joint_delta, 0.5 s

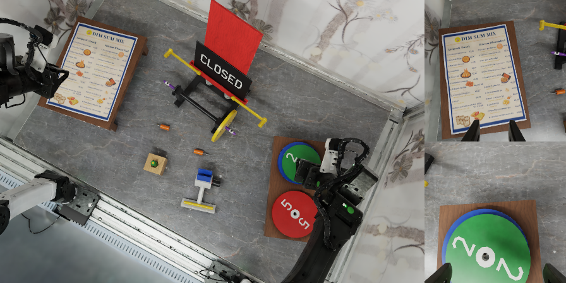R joints -12 97 77 -41 -22 -22, 413 -329 152, 49 27 -83, 31 -94 -13, 88. L joints 17 73 84 -67 10 12, 299 371 292, 57 1 -82, 2 -100 0, 29. Camera 203 -118 1022, 16 9 -98, 46 -89 -1

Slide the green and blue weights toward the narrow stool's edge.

R488518484534473478501 L500500500500500500501
